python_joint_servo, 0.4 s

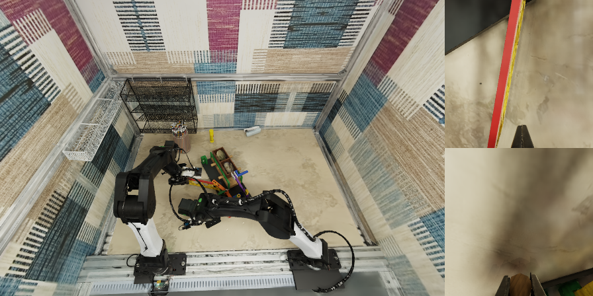R joints 72 133 106 -63 21 -41, 194 102 27, 33 -11 -94, 87 41 26, 19. L joints -5 106 76 -59 20 91, 332 223 77, -3 -34 -94, -100 9 0, 0. Camera -111 61 889, 62 -2 -78, -3 -100 0
right.servo_j([1.264, 2.320, 1.849, -1.091, 0.365, -0.723])
right.gripper.move(0.019)
left.servo_j([-0.079, 1.842, 1.323, -1.038, 0.356, 1.586])
left.gripper.move(0.000)

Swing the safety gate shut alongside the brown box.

right.gripper.move(0.016)
left.servo_j([-0.087, 1.880, 1.370, -1.054, 0.350, 1.577])
